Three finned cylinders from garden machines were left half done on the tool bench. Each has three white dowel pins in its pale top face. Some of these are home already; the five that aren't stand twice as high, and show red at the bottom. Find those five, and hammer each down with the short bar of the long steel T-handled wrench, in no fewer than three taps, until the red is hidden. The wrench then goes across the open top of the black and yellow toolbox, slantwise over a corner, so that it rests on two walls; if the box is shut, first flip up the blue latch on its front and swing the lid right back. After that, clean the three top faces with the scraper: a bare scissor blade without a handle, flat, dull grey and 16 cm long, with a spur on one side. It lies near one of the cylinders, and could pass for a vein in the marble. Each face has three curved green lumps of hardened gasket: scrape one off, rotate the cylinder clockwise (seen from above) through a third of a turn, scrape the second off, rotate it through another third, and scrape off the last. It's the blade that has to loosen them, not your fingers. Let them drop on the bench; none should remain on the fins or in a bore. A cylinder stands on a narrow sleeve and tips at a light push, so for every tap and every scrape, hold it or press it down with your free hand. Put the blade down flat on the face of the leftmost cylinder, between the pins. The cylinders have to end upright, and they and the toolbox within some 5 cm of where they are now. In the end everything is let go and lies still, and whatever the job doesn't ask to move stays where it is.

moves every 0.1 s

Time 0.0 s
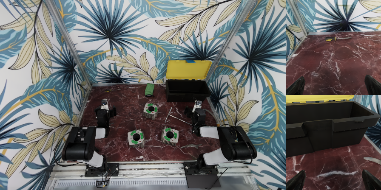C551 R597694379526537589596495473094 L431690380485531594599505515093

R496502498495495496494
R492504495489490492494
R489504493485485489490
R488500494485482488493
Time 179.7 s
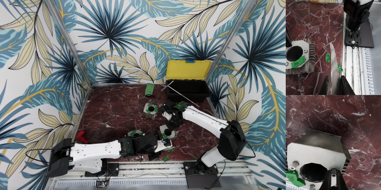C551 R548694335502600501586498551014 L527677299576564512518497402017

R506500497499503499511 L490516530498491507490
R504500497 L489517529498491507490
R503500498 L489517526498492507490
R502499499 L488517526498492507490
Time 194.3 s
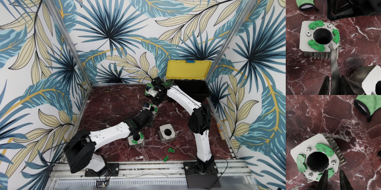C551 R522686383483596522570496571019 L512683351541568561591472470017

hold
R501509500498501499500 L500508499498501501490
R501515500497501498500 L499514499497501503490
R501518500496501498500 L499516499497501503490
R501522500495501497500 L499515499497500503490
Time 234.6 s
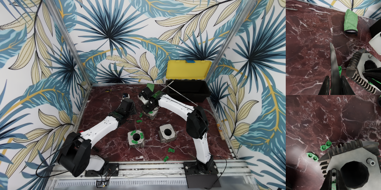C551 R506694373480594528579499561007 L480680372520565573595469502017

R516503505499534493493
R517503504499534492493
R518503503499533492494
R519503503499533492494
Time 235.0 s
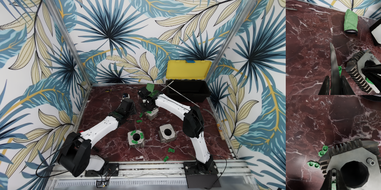C551 R505694375490594532594499534007 L480680372520565573595469502017

R520503502499533492494
R521503501499533492494
R521503501499532492494
R520502500499531492494
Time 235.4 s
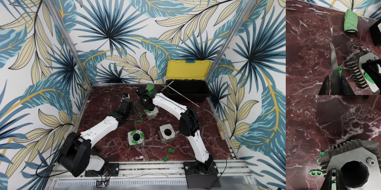C551 R506694378500594533600498506007 L480680372520565573595469502017

R515502500499525494493
R510501501500519495493
R506501501500511497493
R502500502501505499493
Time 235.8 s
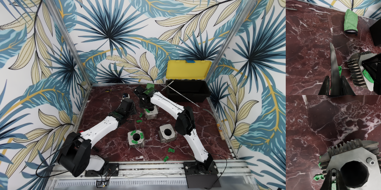C551 R506694379504594532600498491007 L480680372520565573595469502017

R502500501501502499514
R502500500501502498513
R502500501501501498511
R500500503
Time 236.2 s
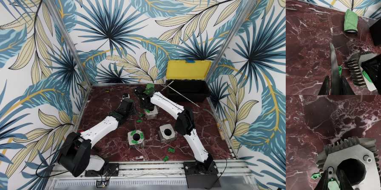C551 R507694378506595530599496491019 L480680372520565573595469502017

R498499504
R498499505503501500500
R498499504
R499499504
R499499504
R499498504
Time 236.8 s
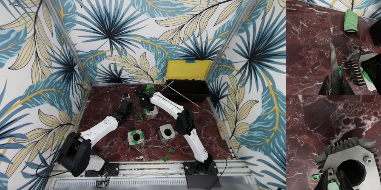C551 R507694379507595531599496490019 L480680372520565573595469502017

R498484503504500503500
R498470502506500505500
R498455501508500508500
R498441500510500510500
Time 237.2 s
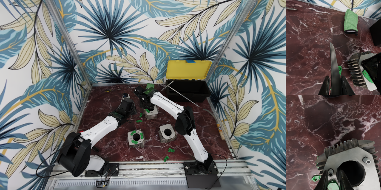C551 R507693379506594533599497489019 L480680372520565573595469502017

R498442500510500510500
R500443500509497509500
R502449501507493508500
R507465501503486503500
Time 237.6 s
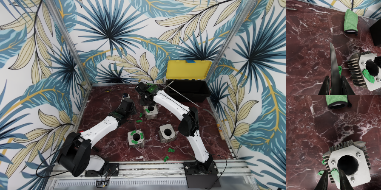C551 R507683380501592539600502492019 L480680372520565573595469502017

R511476501500480500500
R513485501498475499500 L511499494499504501490
R517492501496473497500 L522499488499507501490
R515495500496471498500 L533500482498511501490
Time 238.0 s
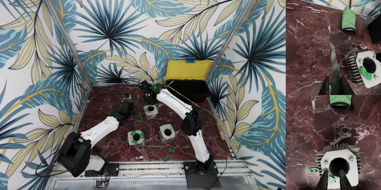C551 R512683381499594535599497511019 L483680370522566572595470498017

R512495499496470499500 L538501478498514501490
R510494498496469500500 L538503476498514501490
R509492498497468501500 L538506474498514502490
R505488498499476503500 L526505481498510501490
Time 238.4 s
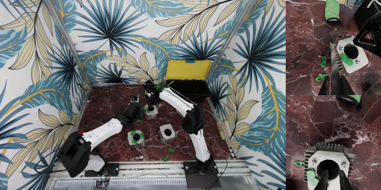C551 R516688382496596528594494533019 L494680364531566568594470486017

R505488497499477504500 L522507483498509501490
R504487498500479504500 L519508484498509501490
R505486498500479505500 L521509482498509502490
R502484497501484505500 L517509485498508502490
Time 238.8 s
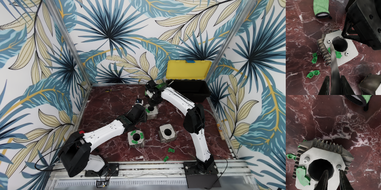C551 R519691382494597524586493551019 L502681358537567564593471476017

R502483498501486505500 L513510487498506502490
R501483498501487506500 L510510489498505501490
R502484497501487506500 L511510488498505501490
R502484497501489506500 L510511489498505501490
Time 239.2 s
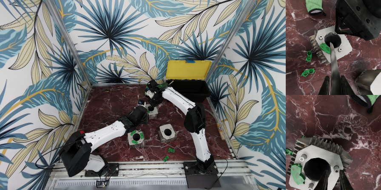C551 R521692382492597522580493560019 L505681355540567562592471472017

R502483497501490506500 L509511490498505502490
R500482498501491506500 L508512490499505502490
R500482497501491506500 L508511490499505501490
R501483497501491506500 L508511490499504501490
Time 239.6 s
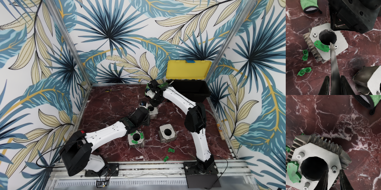C551 R522692383490597520576494565019 L507682353542568560591472469017

R500483497501493506500 L505511492498503501490
R500483496501494506500 L504511494
R498482496501496506500 L502511496
R498482496501496506500 L501510496
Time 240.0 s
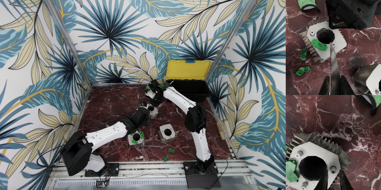C551 R522693383490598520574494567019 L508682353542568560591472468017

R498481496501497506500 L501509496
R498481496501497506500 L501509496
R499483497502498505500 L501508496
R499488498501499504500 L501506497
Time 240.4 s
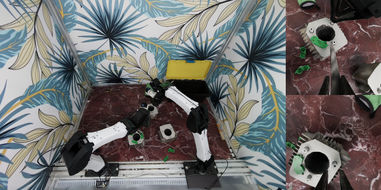C551 R522688382485597521573496568019 L508684352542570558591472468017

R499496499 L501502499
R499502500
R500504500
R500504501
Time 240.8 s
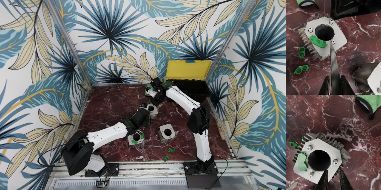C551 R521687382483596521573498569019 L508685351543569558590472467017

R500504501
R500504501
R500504501
R500504501
R500504501
R500504500
R501504500
R501504500
R501504500
R501504500
R501504500
R501504500
R501502500
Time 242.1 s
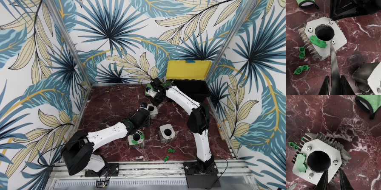C551 R521688382484596521573498569019 L508685351543569558590472467017

hold
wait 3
R502501502 L503500502
R504502505500501499500 L505500504
R504506505 L506506504499500501490
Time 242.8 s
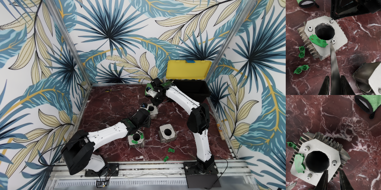C551 R522689383484597520573498568019 L508686351542570557591472468017

R502508503499501499500 L506509504499500502490
R500505502 L505504504
R499506501499500499500 L505500504500500500490
R499508501 L505498505
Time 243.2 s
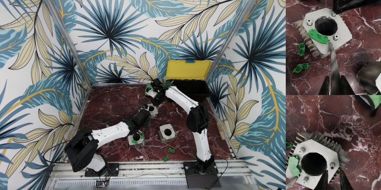C551 R523691383485597519574498568019 L508690351540573556591474468017

R499509501498500499500 L506500505500500500490
R499508501 L506500504
R499508501498500499500 L504500503
R499506501 L503500502
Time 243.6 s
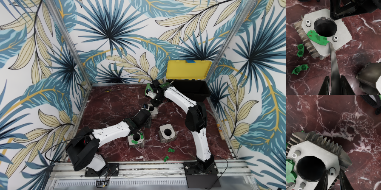C551 R523694383487598516574499568019 L509690352540573556591474468017

R499505501499500499500 L503500502
R500503501 L503500502
R499503501 L503500502
R499503501 L502500502
